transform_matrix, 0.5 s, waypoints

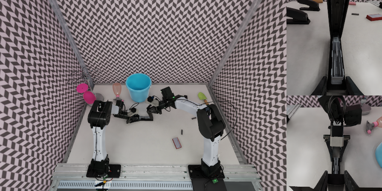R 362 33 136, -3 85 -53, 100 3 -1, 28. L 363 108 12, -2 -92 -38, -100 1 3, 31. Camera -120 53 885, 64 2 -77, 1 -100 -2
right matrix: -0.002 1.000 -0.031 0.362 0.527 0.027 0.849 0.033 0.850 -0.015 -0.527 0.136; gripper: 0.028
left matrix: 0.021 -1.000 -0.017 0.363 -0.381 0.008 -0.924 0.108 0.924 0.026 -0.381 0.012; gripper: 0.031

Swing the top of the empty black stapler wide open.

right matrix: 0.010 1.000 -0.013 0.363 0.592 0.005 0.806 -0.044 0.806 -0.016 -0.591 0.116; gripper: 0.024
left matrix: 0.025 -1.000 -0.017 0.363 -0.381 0.006 -0.925 0.108 0.924 0.029 -0.381 0.012; gripper: 0.019
